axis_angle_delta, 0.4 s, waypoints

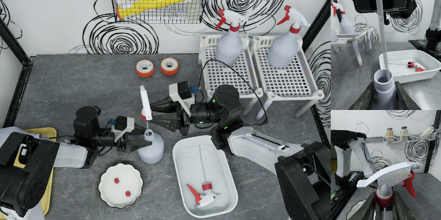R 328 29 268, -5 100 5, 100 5 -6, 31. L 324 46 126, 2 -100 -8, -100 -2 -1, 34. Camera 6 1 845, 50 -1 -87, -2 -100 0

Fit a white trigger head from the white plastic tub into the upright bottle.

right position: -0.8 -0.2 -6.2; rotation: -0.03 -1.00 -0.05 9.6; gripper: 2.5
left position: 0.1 0.0 -0.2; rotation: 0.38 0.72 0.58 1.5; gripper: 2.7
